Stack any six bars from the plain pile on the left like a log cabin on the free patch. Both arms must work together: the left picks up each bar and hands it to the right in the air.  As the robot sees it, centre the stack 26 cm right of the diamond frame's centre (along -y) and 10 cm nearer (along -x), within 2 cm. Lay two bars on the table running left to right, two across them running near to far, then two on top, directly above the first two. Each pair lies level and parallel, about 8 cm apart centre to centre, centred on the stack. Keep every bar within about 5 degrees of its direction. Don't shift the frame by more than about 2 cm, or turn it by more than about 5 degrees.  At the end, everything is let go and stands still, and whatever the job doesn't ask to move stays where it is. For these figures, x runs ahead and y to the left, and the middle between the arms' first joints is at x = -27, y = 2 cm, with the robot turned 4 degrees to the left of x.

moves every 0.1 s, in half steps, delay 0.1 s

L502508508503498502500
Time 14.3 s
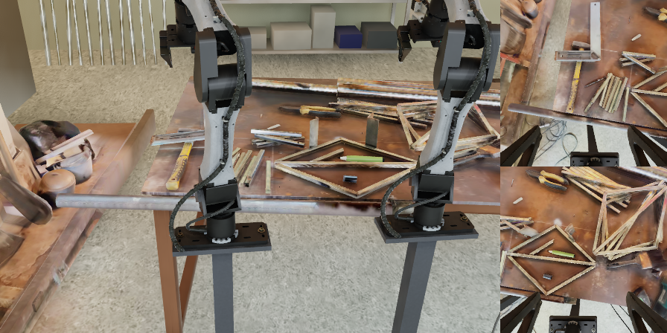C530 R602603563497588547599498510093 L465603551495587549599499512093

L503514514509494504500
L525544516507500504486
L543562514507506504486
L568588513505516503470
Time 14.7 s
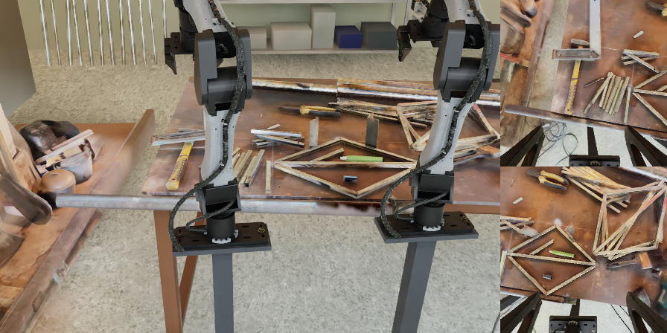C530 R602603563497588547599498510093 L466608552494587548599500512087

L579606514503520502477
L588618515502524501465
L592620517503524499477
L591620518503526499481
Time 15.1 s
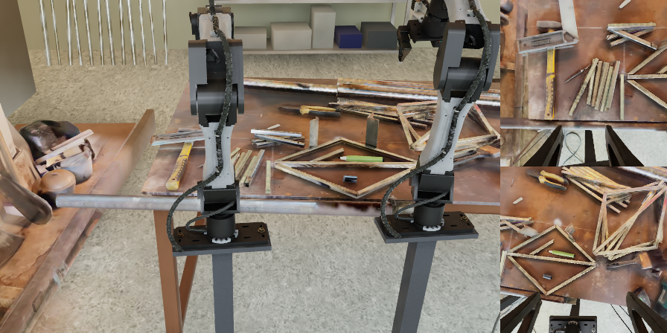C530 R602603563497588547599498510093 L481628550501590543600500497046

L592620519501526498492
L577612517501522498500
L563608513499518497500
L535586501497508501500
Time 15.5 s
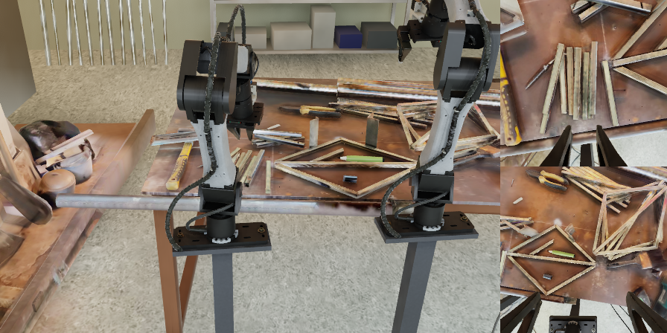C530 R602603563497588547599498510093 L497653548509593535597499477028

L517564492494504501500
L507530497
L502514501
L501504503
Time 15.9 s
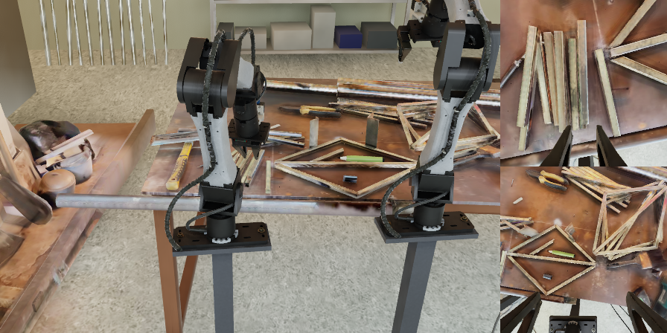C530 R602603563497588547599498510093 L500663547510595531596499473028

L500504500
L499506497
L499506497
L499506497
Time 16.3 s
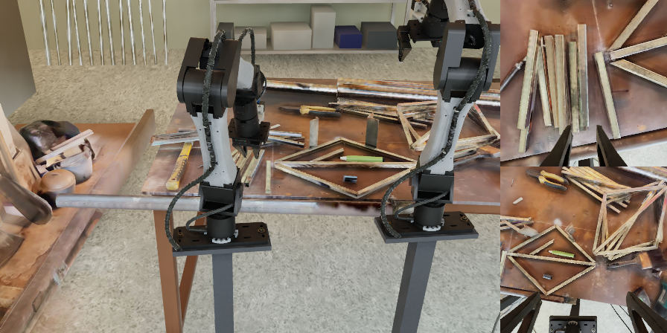C530 R602603563497588547599498510093 L500663547510594532596499473028

L499504497
hold
hold
hold
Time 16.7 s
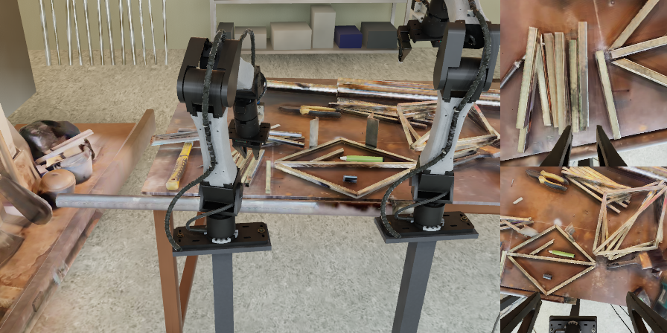C530 R602603563497588547599498510093 L500663547509594532597499474028

L504510512506498499500
L505520525511494498500
L505536525509496497500
L504544524508496498500
L501542510503498499500
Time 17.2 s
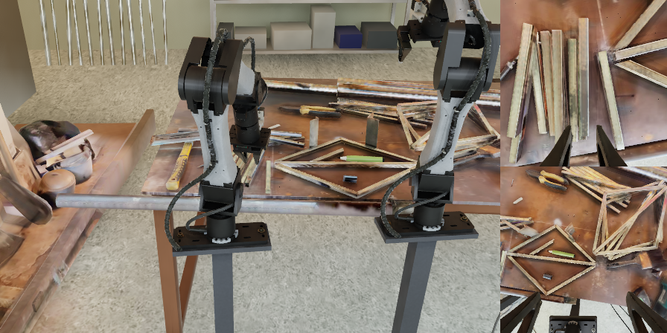C530 R602603563497588547599498510093 L501669548509594533597499476027

L499540497497500501500
L500522500
L501508503
L503498507
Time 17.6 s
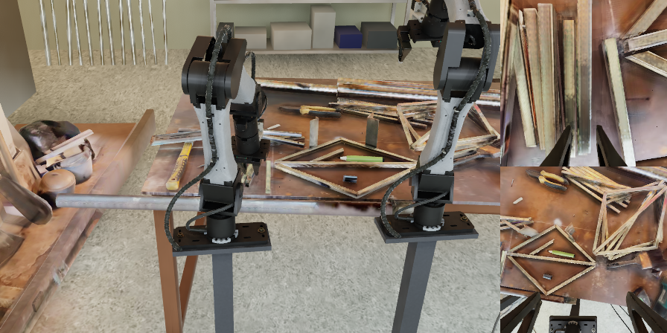C530 R602603563497588547599498510093 L500675547508595530597499476027

L501496506
L501496503
L501498503
hold
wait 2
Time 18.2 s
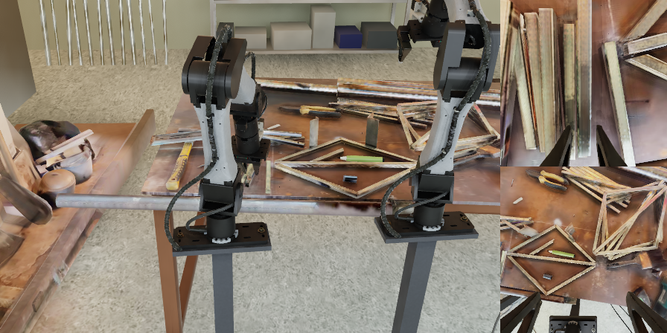C530 R602603563497588547599498510093 L500675548508595531597499476027

hold
L500498500501500498473
L500498500503500499473
L500498500502500501490
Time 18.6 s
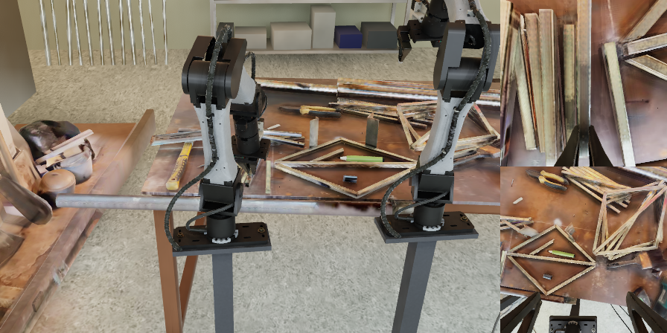C530 R602603563497588547599498510093 L501675548509595531597499476011

L500498500502500501490
L500498500500500500490
R487504506503506507500 L499486494
R475508510507512514500 L498472492
R448524507507524533490 L506436473490506493490
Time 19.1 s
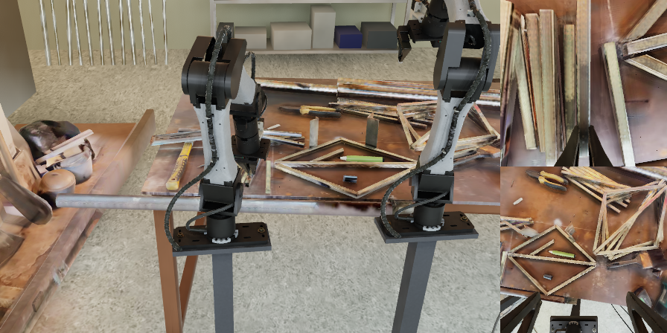C530 R602603563497588547600499509093 L500675548509594532597499476011

R430530502507532548490 L515408459483510489490
R414536497507540566481 L563380465474524464490
R408538495506546575486 L606372466464536441490
R405538496506550583479 L641396477460544429490
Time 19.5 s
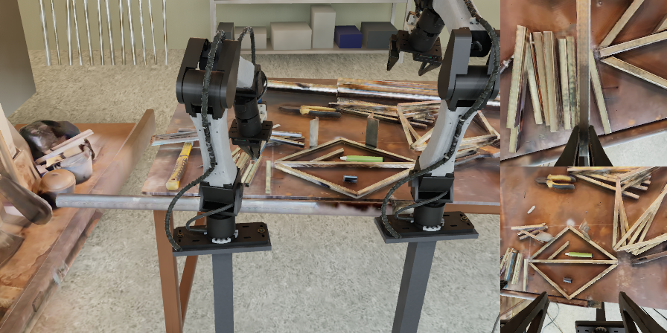C530 R593611562488587547599516497077 L503662546515594529596494473011

R403534499505552584486 L658420488460546426490
R409532505508554584483 L664444497461542427490
R413528513509556582490 L670448506464540427490
R413528517511554581495 L654452505472532441490
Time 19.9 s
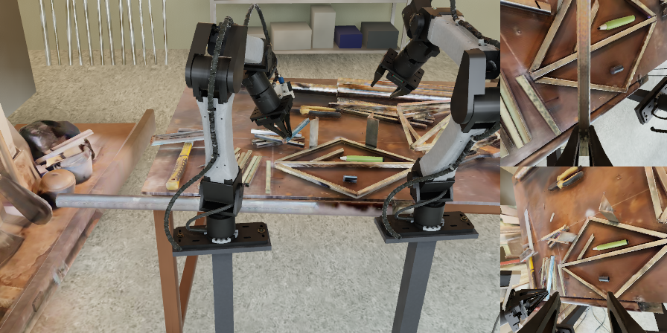C530 R578623556467579552580552471050 L527649548552585505579455458011

R412526522514552581500 L636456503477524454490
R414536533513536561500 L596458491486514474490
R420542546512526541500 L561462487492506487490
R440536545507512519500 L531470489495502492490
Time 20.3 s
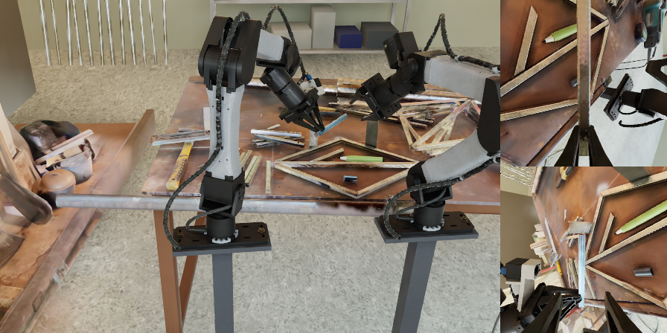C530 R564634554454567559554573459047 L546645548566575490564438454011

R456542531499502504500 L518478495497502493490
R480518523 L510480499498502492490
R492502516506502502500 L510480499498502492490
R497488512511502502500 L510480499498502492490
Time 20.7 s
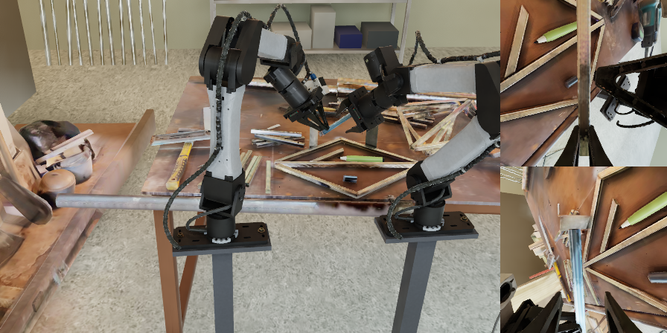C530 R557643557453569556552572454047 L547644547566575489563437454011

R496490509509502501500 L510480499500502493490
R497492508509502501500 L510482499499502494490
R497492508506502502500 L507488500
R500494507506502502500 L504494498
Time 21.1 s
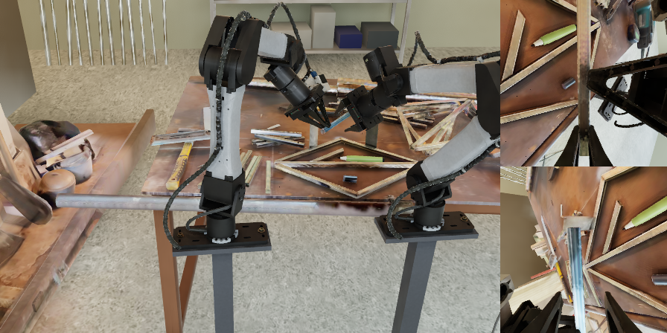C530 R557642557453567557551573456047 L548643547567573489562436454011

R499496504
L499502497
hold
hold
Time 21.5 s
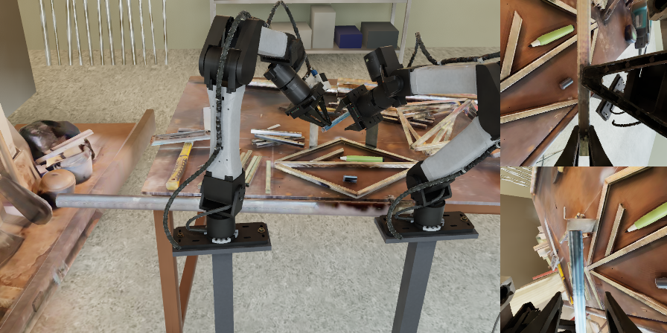C530 R557642558453565559550575457047 L549641547568572488561435454011

hold
hold
R493500500501498498487
R487500501502496497487
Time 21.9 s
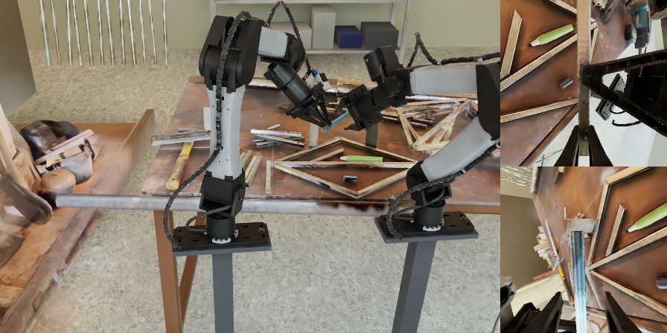C530 R557641558453565559550575458044 L549641547568572488561435454011

R487500501502496497493
R493500503
R499498504501500498466
R499498504501500498466
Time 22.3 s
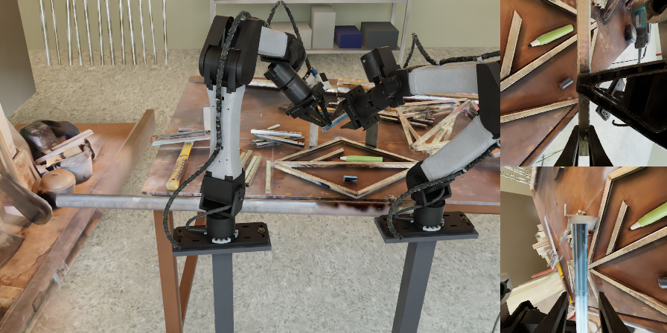C530 R555642558452565559552575459024 L549641547568572488561435454011

R499498504501500498488
R501500503501500498490
R501498503501500498490
R501500503501500498490
L500502500500500500526
L500502500500500500526
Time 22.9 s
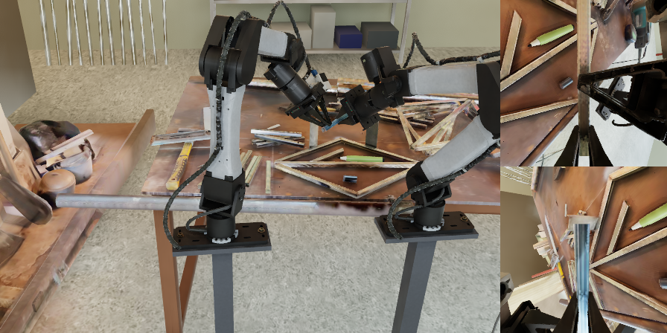C530 R555642558452565559552575459011 L549641547568572488561435454014

R501496503 L500502500500500500520
R497492501
R497492501
R497492501
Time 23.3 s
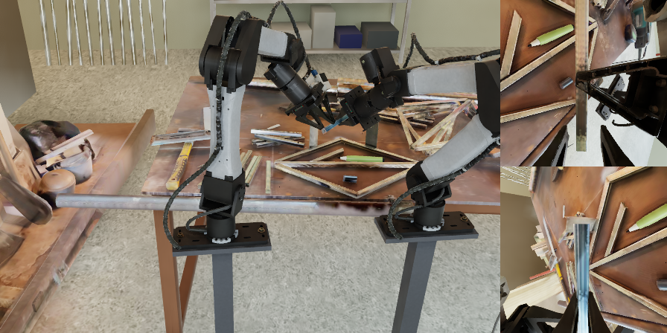C530 R555643558454566559553574458011 L549641547568572488561435454036

R497492501 L492492505
R497492501 L483482511
R512506489496496499490 L442478512504498512500
R528520480491494496490 L403478513507494522500
R569540471474510488490 L351506513522482543500
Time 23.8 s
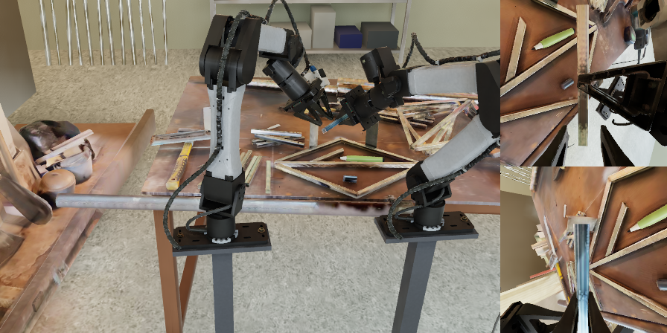C530 R556642558453565559553575460011 L546639549567573489562436454036

R607562464458526480490 L320526509536472562500
R630572458444542473490 L309542497544468569493
R639568455438550471490 L311554494542464571493
R639558459436554470490 L321572500542462568494
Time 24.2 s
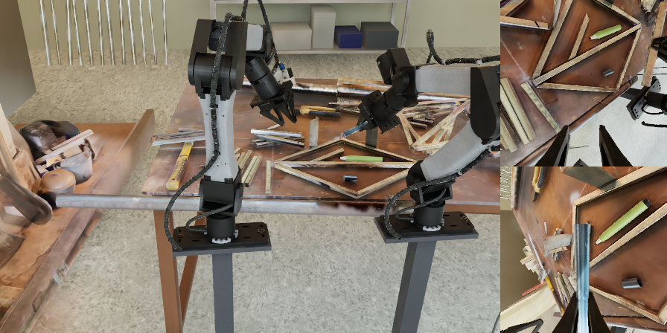C530 R572647557468577555550563441011 L521642550548587510581461457031

R643556460437556469490 L330580504541462565500
R644556458434558469490 L361584508534468553500
R645556453434560469490 L390582512529474543500
R642552454434558469490 L434568514519486526500
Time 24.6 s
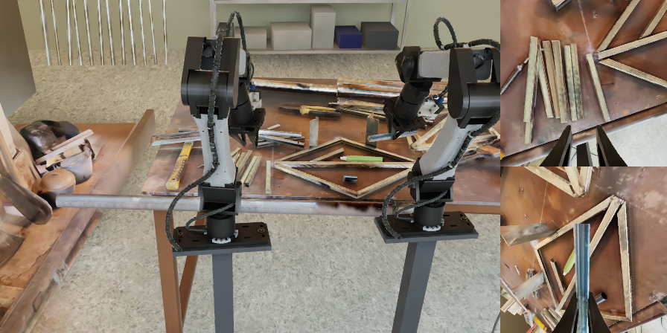C530 R594653556494592538534537414011 L498657547519594528595490470028

R638546456437556469490 L462554511510492514500
R629544462445548474490 L478526507506496509500
R621542469452538478490 L484516499501496506500
R588532467467528488490 L485510493498498506500
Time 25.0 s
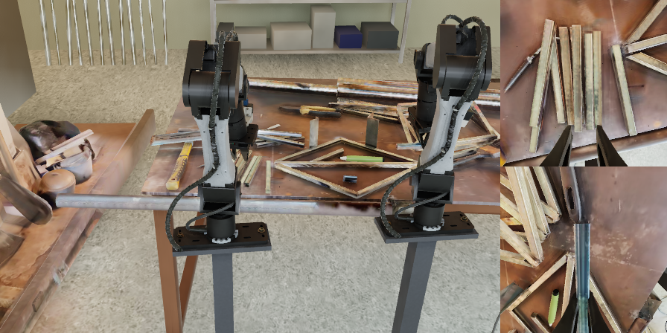C530 R615660555513598512512511401011 L494665547512594532596497473028

R560526467476518496490 L485510493498498506500
R529516466483510501490 L485510493498498506500
R514512471486504500490 L485510493
R504510476486502500490 L485508493
